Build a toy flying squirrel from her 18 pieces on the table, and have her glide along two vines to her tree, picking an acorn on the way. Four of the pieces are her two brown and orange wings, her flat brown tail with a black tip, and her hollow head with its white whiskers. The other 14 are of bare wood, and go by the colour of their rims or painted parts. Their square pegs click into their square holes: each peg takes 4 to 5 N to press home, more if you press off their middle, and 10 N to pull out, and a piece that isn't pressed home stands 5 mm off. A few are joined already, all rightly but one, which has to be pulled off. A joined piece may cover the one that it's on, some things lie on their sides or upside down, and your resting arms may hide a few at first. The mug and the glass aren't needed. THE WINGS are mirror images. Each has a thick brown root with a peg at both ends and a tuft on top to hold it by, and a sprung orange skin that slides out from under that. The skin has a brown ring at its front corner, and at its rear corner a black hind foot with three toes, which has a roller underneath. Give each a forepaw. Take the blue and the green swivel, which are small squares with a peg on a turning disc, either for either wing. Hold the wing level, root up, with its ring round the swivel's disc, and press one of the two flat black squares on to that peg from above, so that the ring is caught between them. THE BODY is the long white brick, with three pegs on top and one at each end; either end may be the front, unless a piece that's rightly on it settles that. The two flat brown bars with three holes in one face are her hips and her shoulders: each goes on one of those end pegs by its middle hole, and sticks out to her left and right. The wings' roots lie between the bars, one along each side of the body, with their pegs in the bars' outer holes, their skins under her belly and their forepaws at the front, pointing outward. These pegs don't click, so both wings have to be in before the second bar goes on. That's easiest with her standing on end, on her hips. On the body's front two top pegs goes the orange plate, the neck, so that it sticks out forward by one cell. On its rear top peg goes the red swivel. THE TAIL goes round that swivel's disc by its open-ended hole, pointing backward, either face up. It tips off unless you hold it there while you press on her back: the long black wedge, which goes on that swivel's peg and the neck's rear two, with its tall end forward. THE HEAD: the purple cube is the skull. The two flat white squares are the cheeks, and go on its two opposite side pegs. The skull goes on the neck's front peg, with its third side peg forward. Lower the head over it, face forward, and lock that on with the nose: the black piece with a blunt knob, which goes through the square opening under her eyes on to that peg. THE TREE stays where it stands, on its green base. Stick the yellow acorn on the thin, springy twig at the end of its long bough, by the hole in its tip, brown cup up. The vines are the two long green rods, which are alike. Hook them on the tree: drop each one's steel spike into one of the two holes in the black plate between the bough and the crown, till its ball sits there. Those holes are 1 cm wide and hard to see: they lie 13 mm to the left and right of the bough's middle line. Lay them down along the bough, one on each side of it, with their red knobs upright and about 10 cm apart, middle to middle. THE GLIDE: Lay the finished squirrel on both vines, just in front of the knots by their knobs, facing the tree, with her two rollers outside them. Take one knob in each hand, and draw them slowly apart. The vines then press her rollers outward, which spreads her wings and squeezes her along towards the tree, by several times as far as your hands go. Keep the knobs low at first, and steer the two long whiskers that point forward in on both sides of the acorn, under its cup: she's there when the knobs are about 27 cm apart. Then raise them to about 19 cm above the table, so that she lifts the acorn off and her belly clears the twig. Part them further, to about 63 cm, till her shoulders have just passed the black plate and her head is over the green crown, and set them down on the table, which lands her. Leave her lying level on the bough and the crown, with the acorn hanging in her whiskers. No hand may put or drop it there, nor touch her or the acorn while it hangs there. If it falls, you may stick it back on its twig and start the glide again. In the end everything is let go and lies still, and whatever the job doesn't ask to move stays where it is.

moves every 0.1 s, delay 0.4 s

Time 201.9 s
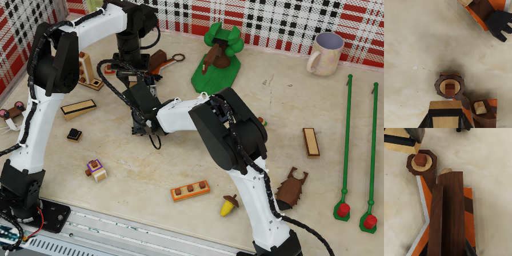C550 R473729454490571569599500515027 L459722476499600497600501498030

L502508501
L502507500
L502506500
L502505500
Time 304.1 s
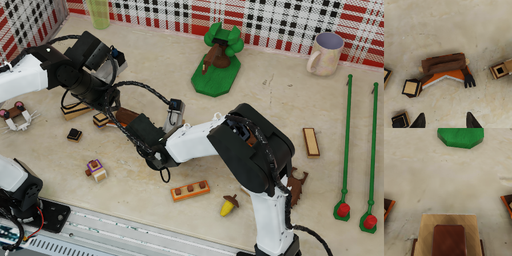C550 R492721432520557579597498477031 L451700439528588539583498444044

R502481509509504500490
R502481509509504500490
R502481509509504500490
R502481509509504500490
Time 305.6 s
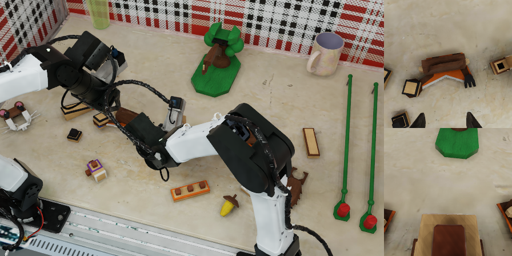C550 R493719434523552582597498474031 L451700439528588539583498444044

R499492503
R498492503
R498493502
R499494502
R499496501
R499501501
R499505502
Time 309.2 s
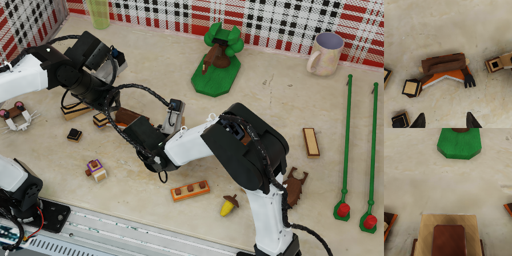C550 R492721435522549584596501474031 L451700439528588539583498444044

R502504498
R502504498
R502504499
R503504499499500499540 L500502504493492498486
R503504499499500499540 L500504508485483496486
R502504498499500499534 L501505512475470495491
R502505498 L499505511467461495500
R502503494 L498505507462455495500
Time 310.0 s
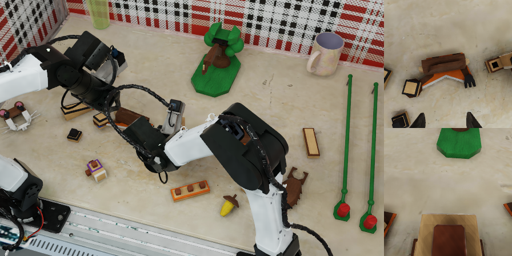C550 R492721435522549584596501474033 L451700440528588539583498444041

R501500491 L496506503460452496500
R498493481 L494507497458450496500
R495486471 L494507494456450497500
R494477464 L494507492455449497500
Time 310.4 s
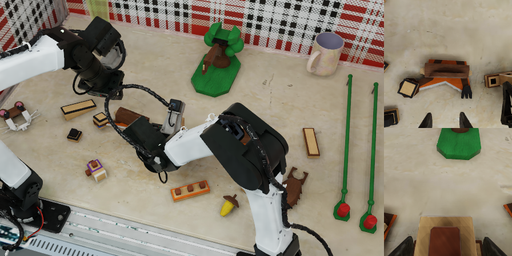C550 R492721435523549584596501473070 L453700448523593529594486470030

R496469462 L495505491454449497500
R507465460 L496505490453449497500
R516465457499503501500 L498503489452449497500
R532470457495505500500 L500513488453451499500
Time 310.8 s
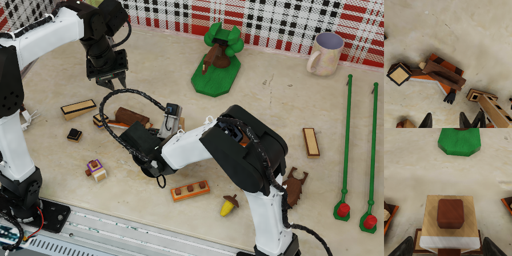C550 R490720430522549584597499475070 L454701456520598507595479523030

R544475458492507500500 L501522486453453501500
R552488472481514501500 L504524479462466502500
R554499483472519503500 L506520475472477502500
R551508493464524509500 L505507475482487501500
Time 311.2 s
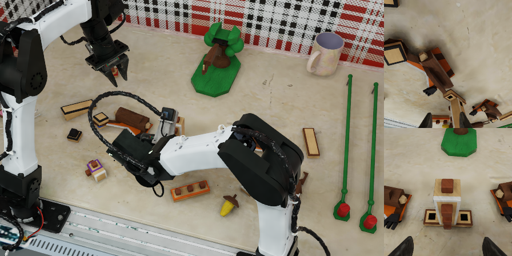C550 R489710419520549585597502476070 L453704463528595484571490570030

R549510496460527513500 L502502478486492500500
R545514492457528518500 L501498481489494500500
R541517488456528521500 L500496482490496500500
R538517485457530525500 L499496481490497500500
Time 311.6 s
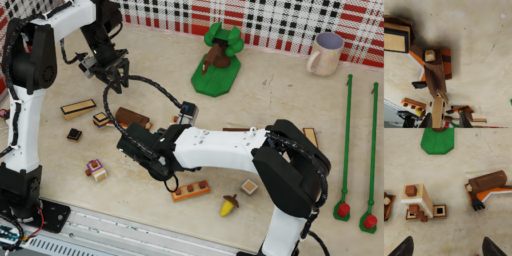C550 R501702414528560575593503463070 L454712463535589470546512588030

R534514483458531528500 L499496480490497500500
R529511483461533532500 L499496480490497500500
R525509483463534536500 L499496480490497500500
R522506482466536539500 L499496480490498500500
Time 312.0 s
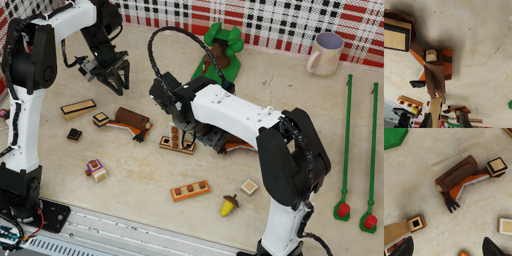C550 R517702421533584543576503435070 L454713463536588469543513589030

R518502483469537541500 L499496480490498500500
R515499486473539543500 L498495482491498500500
R512496489476540545500 L498495483491498500500
R504496501480536541500 L498495483491499501500
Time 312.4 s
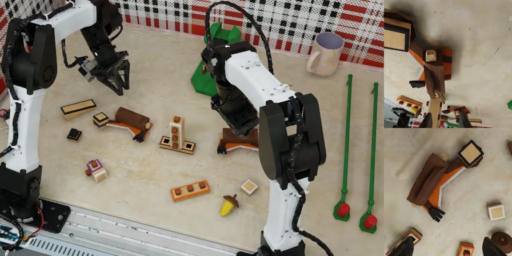C550 R531705425515599507547499412070 L454713463537588469542514590030

R497496513483531537500 L497495483491499501500
R485499529488520528500 L497496483492499501500
R477502538490511521500 L498496484492499501500
R474504523492507515500 L498496484492499501500
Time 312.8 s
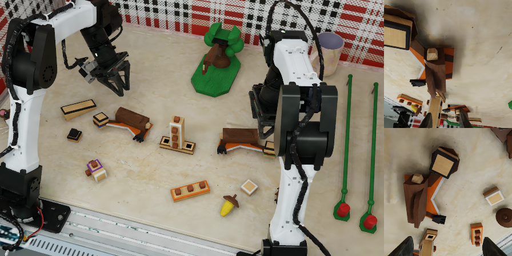C550 R545708427479597490509491401070 L455713462537587468542515590030

R472505505492505512500 L498496484492499501500
R475500487490504511500 L498496484492499501500
R480495488492503510500 L498496484492499501500
R484493489493503509500 L498496484492499501500
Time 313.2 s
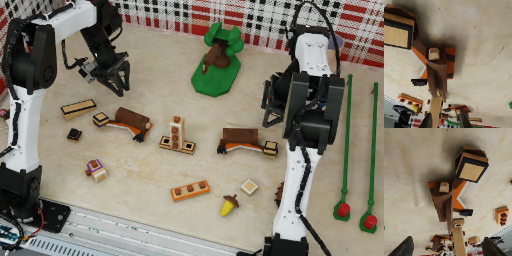C550 R548712441459591491493487401070 L455713462537587468542515590030

R486494489493503509500 L498496486493499501500
R486494489493503508500 L498497489495499501500
R486494489493503508500 L499498493497499500500
R486494489493503508500 L499498495
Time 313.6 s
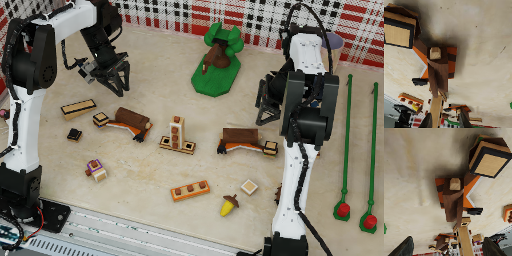C550 R544714442457590490492485401070 L454713461537587467541516590030

R486494489493503508500 L500498496
R486494489494502508500 L500497497
R487494489494502508500 L500497498
R488495488494502507500 L500497498
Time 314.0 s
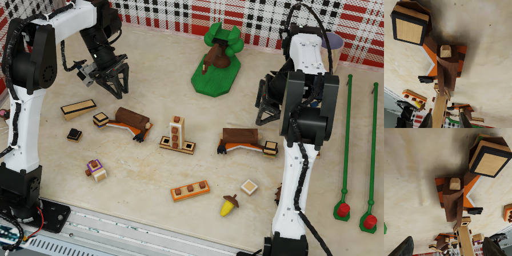C550 R544714442457590490492485401070 L454713459537585463541521589030

R489495488494502507500 L500496498
R489495488494501506500 L500496498
R489494490494501506500 L500496498
R489494490494501506500 L500496498
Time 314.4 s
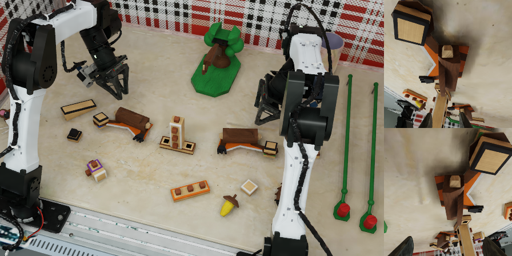C550 R544714442455589490491485402070 L454713458537585463540521589030

R489494490494501506500 L500497498
R490494490495501506500 L499497498
R490494490495502506500 L499497498
R491495491495501505500 L500498499
R492495492495501505500 L500498499
R492495492495501505500 L500498499
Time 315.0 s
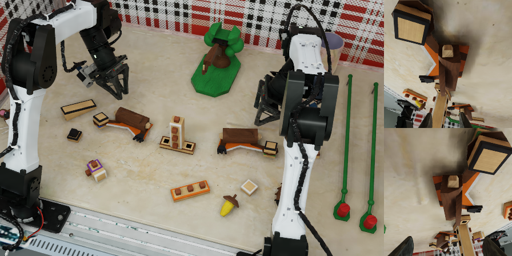C550 R543714442455588489491484402070 L454713458537585463540521589030

R493495492496501504500
R493496493496501504500
R493496494496501504500
R493496494496501504500
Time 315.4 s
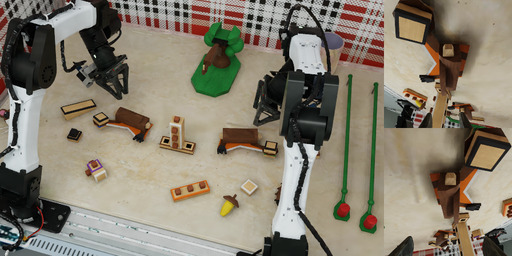C550 R543713441453588488491482402070 L454713458537585463540521589030

R493496493496501504500
R493496494497501504500
R493496494497501504500
R493496494496501504500
R494496494496501504500
R494496494496501504500
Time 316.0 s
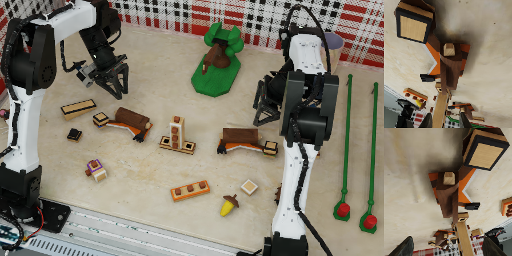C550 R542713441453588488491482402070 L454712458538585463540521589030

R493496494497501504500
R494496494497501504500
R494496494497501504500
R494496494497501504500
R494496494497501504500
R494496494497501504500
R494497494497501503500
R496497494497501502500
R497498496
R498499496
R498499497
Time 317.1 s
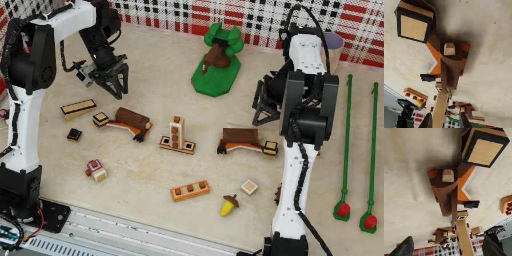C550 R542713441452587488491481402070 L454712458538585463540521589030

R498499497
R498499497
R498499497
R499499497
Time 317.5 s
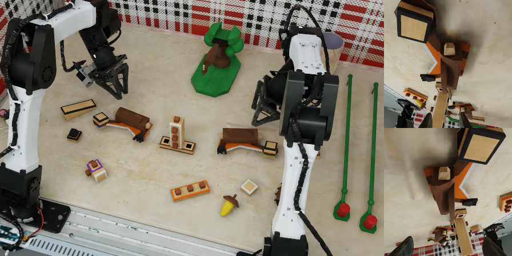C550 R541712440450586487491480403070 L454712458538585463540521589030

R499499497
R499500497
R499499498
R499499498
R499499498
R499499498
R497502498499499501460 L501503499
R495505497499498501460 L502507497
R490513496499495501478 L505514493499501500500
R487519495499494500500 L508519491
R489517498500494500500 L508516495
R491517500501495500500 L508515498
R494516502502497500500 L507512501503499499500
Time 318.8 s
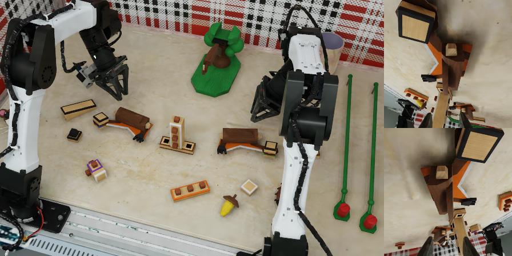C550 R540713439450585485491478403031 L454713457537585462540522589030

R495518501502497500500 L506512501503499499500
R496514502502498500500 L505509501
R497511504503498500500 L505509502
R497510503 L505508502
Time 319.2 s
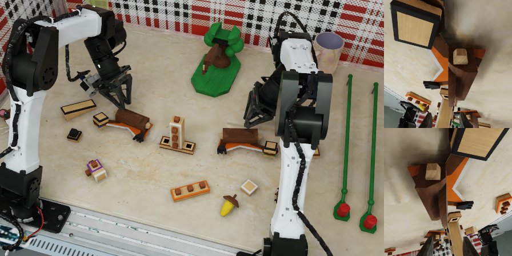C550 R536717437451585481496476403030 L456718453536584459541525588030

R496511502 L505509501
R496510502 L505508501
R496507503 L504507501
R497506503 L504506502
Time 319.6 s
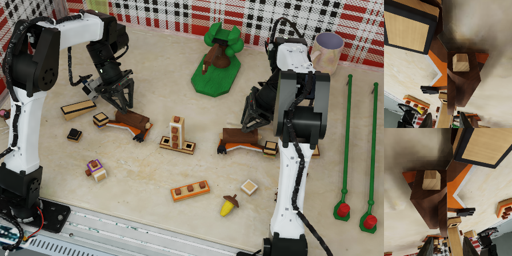C550 R535720437451585481497476403030 L457721452536584460541524588030

R498504503 L503505502
R499503503 L502503502
R500501503 L502502502
R500501502 L501501502
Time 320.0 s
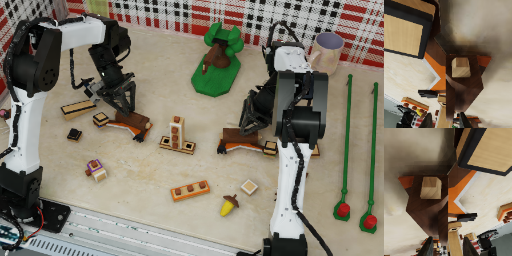C550 R534723436451585480498476403030 L458723451536584460541524588030

R500501502 L501501502
R500501502 L501501502
R500501502 L501501502
R500501502 L501501502
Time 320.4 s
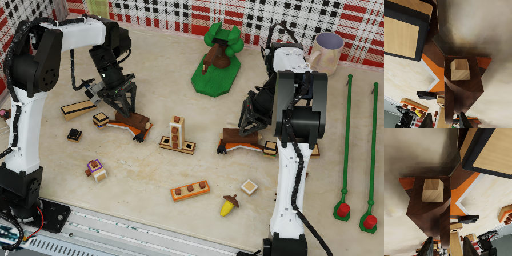C550 R533724437451585481498477403030 L459724451536585461541523588030

L501502502
L501502502
L501501502
hold
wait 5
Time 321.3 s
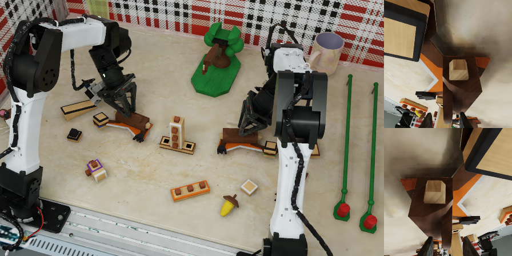C550 R533724437451585481498478403030 L459724452536585461541523588030

hold
hold
hold
hold
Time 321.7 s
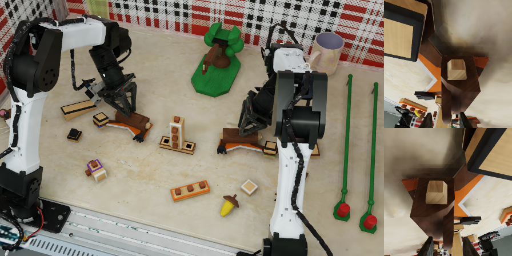C550 R533724437451585482498478402030 L459724452537585462541523588030

R500499500500500500470 L499501499500500500470
R500499500500500500470 L499501499500500500470
R500499500500500500488 L500500499500500500488
R500499500500500500493 L500500500499500500493
R500499500500500500493 L500501500499500500493
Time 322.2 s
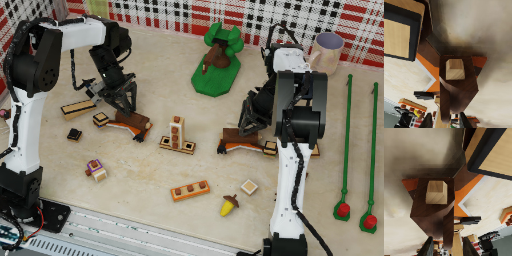C550 R533724437451585482498478402021 L459724452537585462541522589021

R500499500500500500493 L500500500499500500493
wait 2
R500492500 L500493500
R500484499 L500486500
R500477499 L499467498505505501493
R500471500 L499450497510510502493
R500475499 L497441493521520504493
R500482498 L495439490529528507493
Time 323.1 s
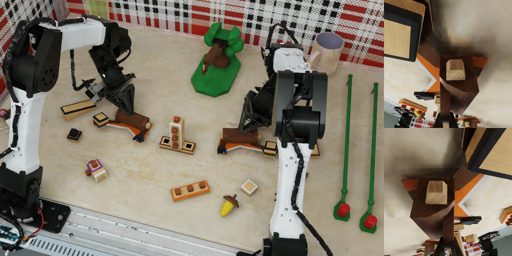C550 R533724437451585482498478402007 L459724452537585462541522589008

R500487497 L491459488534532511493
R500489498 L489477491538532514493
R500489499 L488493496540532516493
R500490500 L489501503543531516493
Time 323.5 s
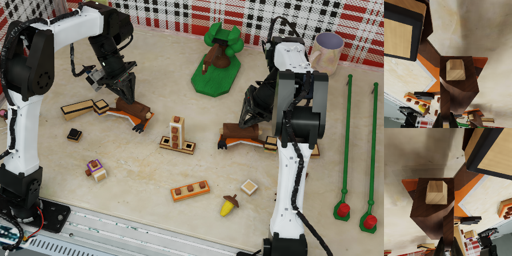C550 R533719438451585482498478402007 L461710451534589470549511586008

R500490500 L493499511546531514493
R500490500 L497495517549531513493
R500490500 L500490520550531512493
R500490500 L503486522552531511493
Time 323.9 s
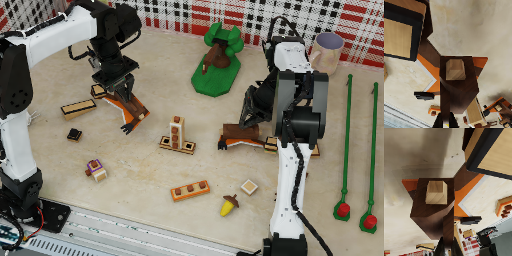C550 R533719437451585480498477403007 L459701442518598492575492566008

R500490500 L504484523552530510493
R500490500 L505480523553530509493
R500492501 L508473523555527509493
R500496501 L510467522557525508493
